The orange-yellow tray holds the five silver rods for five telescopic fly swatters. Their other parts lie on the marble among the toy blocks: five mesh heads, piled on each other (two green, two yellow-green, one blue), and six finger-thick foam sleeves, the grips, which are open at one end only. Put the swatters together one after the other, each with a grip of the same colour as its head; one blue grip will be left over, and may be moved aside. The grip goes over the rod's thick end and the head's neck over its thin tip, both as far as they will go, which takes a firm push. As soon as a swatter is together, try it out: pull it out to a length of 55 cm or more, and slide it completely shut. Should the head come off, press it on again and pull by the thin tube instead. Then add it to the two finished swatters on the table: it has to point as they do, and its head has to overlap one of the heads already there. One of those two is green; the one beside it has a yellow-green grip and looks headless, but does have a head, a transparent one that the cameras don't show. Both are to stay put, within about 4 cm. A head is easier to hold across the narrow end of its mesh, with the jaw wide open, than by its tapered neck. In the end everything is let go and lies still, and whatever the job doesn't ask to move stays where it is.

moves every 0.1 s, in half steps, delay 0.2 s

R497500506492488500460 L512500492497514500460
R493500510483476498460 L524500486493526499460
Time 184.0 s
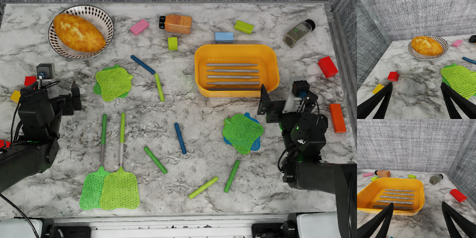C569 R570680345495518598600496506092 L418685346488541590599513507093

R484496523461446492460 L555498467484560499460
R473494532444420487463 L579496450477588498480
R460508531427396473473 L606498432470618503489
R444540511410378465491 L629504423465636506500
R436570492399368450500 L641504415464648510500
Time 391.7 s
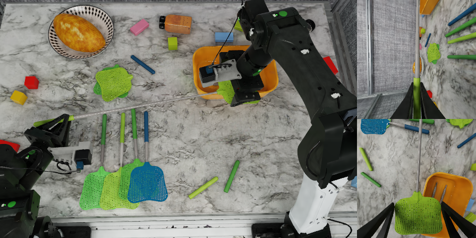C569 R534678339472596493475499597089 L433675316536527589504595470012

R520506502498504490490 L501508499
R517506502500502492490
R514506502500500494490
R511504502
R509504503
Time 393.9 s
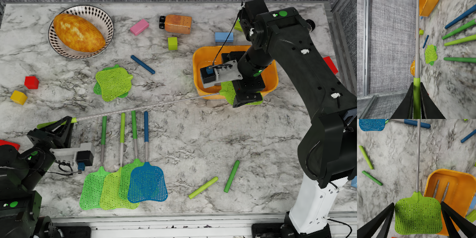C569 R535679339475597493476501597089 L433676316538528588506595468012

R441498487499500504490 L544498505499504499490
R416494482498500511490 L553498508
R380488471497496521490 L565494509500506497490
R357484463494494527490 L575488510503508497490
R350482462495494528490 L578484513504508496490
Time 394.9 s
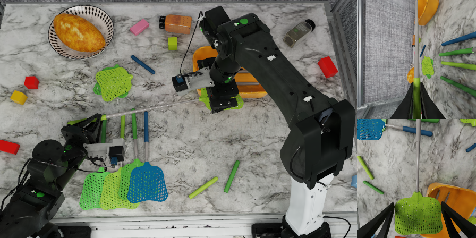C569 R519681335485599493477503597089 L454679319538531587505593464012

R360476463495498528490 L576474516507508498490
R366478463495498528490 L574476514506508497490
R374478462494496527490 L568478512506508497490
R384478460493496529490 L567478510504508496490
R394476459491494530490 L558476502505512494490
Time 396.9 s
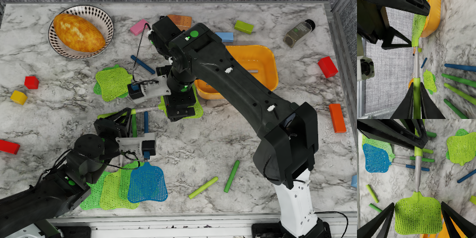C569 R496680329478597493477502597089 L469678323539530587504594466012

R488494495499500507490 L502492507
R490494493497500506490 L502492504
R491494492 L503492503
R493494490 L503492503
R494496489 L503494503
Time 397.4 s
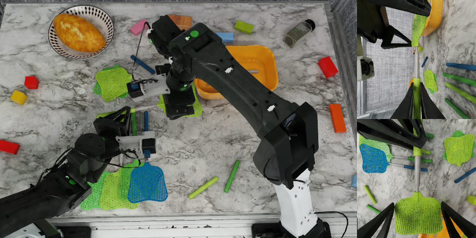C569 R495679331478597495477500597089 L469678323537530588504594466012

R494496489 L501494501
R494496489 L501494501
R494496489 L503494500
R494496489 L503494500
R495496490 L503496500
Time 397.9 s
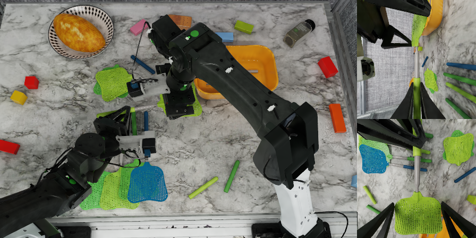C569 R495679331477597495478500597089 L469678324537530588504594467012

R498496493 L503496500
R498496493 L503496500
R498496493 L503496500
R498496493 L501496501
R497496494 L501496501
R497496494 L501496501
R497496494 L503496500
R497496494 L503496500
R497496494 L501496501
R497496494 L500496500
R496496496499498501514
R493498496
R483498492
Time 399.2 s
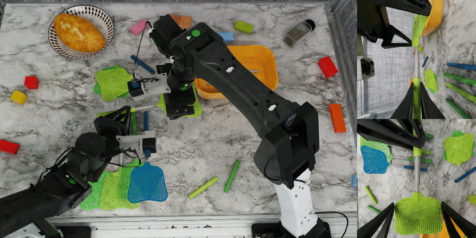C569 R495679331477597494478501598089 L469678324537530588504594467012

R474498495
R470500500
R469504510507504495500 L496504499
R481514523508508494500 L496510499
R490526532507508490500 L497512497
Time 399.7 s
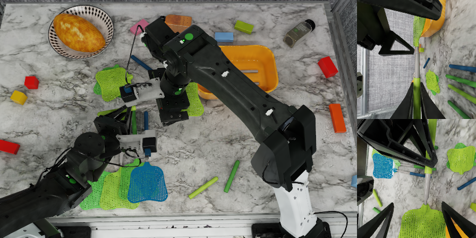C569 R489676324472596489474503596091 L470676324538527588505595468012

R500532535507508490500 L497512497
R501532537507508490500 L498512496
R506534535507508490500 L497512497
R506534535507508490500 L497512497
R506534535507506490500 L497512497
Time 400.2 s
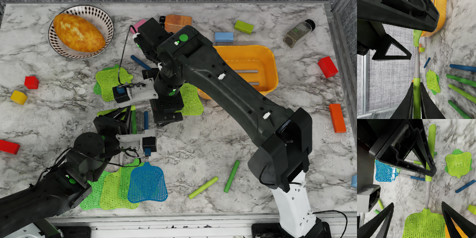C569 R487675324472595490474503597091 L469676324538527589505595468012

R506534535507506490500 L500510497
R507530534508506491500 L498510496
R507518528510504493500 L500510497
R504504520508504497500 L499508499
R502500513506502497500 L499506499
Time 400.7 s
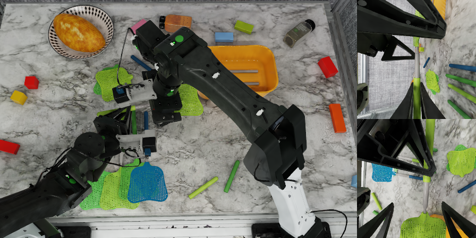C569 R487679326475596491476503597091 L469676324537528588505595468012

R502498507 L499506499
L500506497
L499504499
L499504499
hold
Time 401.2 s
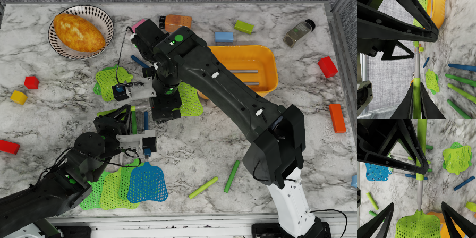C569 R487679328476597494477500597091 L469677324537529588505594467012

hold
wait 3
R490504499499502501460
R479506499499506501460
R470508500499506501460
R469508498499508501460
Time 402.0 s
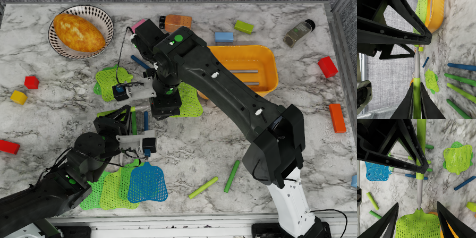C569 R487679328476597494478501598052 L469677324537529588504594467012

R473504494500506500460
R480502492500504500477
R484498499503502503492 L503498500
R484498499503502503492 L503496500
R484498499503502503492 L503496500
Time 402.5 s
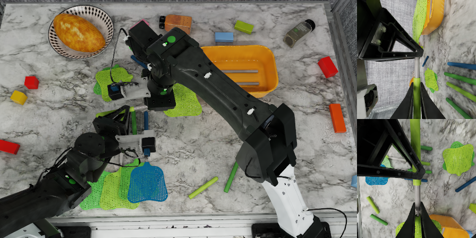C569 R485681328477597493481502598009 L468677324536529588504594467012

R484498499 L503496500
R484498499 L503496500
R484498499 L503496500
R486498501
R487498499 L503496500
R490498499 L504496501
R490498499 L506496500
